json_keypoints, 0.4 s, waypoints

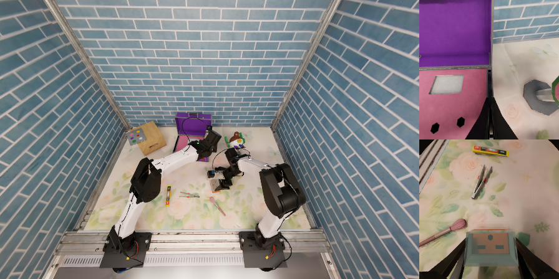R 259 -98 45, -14 64 -76, 98 21 0, 73. L 480 -66 126, 77 -8 -63, -10 -100 0, 4. Camera -54 -58 801, 64 -1 -77, -1 -100 1
{"right": {"points": [276.1, -174.7, 136.1, 213.8, -108.4, 45.0, 304.8, -88.5, 45.0]}, "left": {"points": [387.6, -57.2, 202.4, 478.8, -78.2, 126.4, 481.1, -54.4, 126.3]}}

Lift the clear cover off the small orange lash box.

{"right": {"points": [276.0, -174.8, 136.1, 216.3, -107.9, 45.0, 302.3, -89.0, 45.0]}, "left": {"points": [387.0, -57.3, 173.2, 479.1, -76.6, 98.1, 481.1, -56.3, 98.1]}}
